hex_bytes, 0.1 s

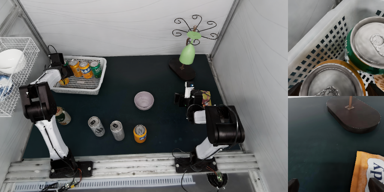R 236 832 544, -11 49 86, 99 8 8, 89. L -518 799 669, -47 71 52, 81 12 57, 85. Camera 892, 0 84 54, 100 0 0

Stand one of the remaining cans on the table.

8008008008008008000008008008008008008006E6
